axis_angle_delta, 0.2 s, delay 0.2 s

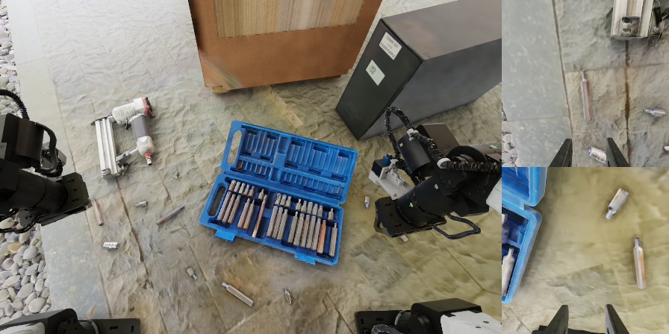R 188 -289 78, -1 2 -100, 17 -99 -2, 31. L 241 351 87, 20 9 -98, 39 -92 0, 29. Camera 56 0 566, 49 -2 -87, -2 -100 1

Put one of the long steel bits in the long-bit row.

right position: 1.2 -6.7 -3.8; rotation: -0.10 -0.03 0.99 16.3; gripper: 3.2
left position: 0.0 0.0 0.0; gripper: 2.8
